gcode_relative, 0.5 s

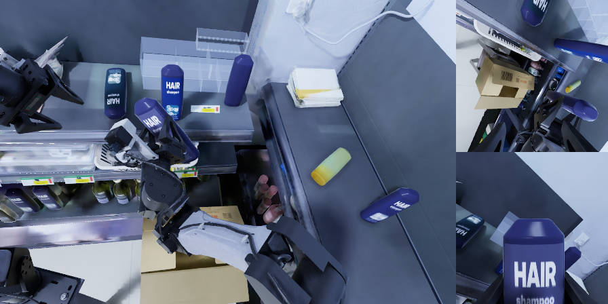R 339 139 241, 94 31 13, 16 -75 65, 56. L 281 302 275, 41 -45 -80, 64 -48 60, 62. Camera -1 2 698, 58 -4 -82, 21 -96 20

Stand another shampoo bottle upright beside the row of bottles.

T1 G91 G1 X24.5 Y44.1 Z31.9 A18.6 B1.3 C7.8 S15.0
T2 G91 G1 X-5.8 Y25.2 Z7.4 A4.1 B-6.3 C-1.7 S62.9
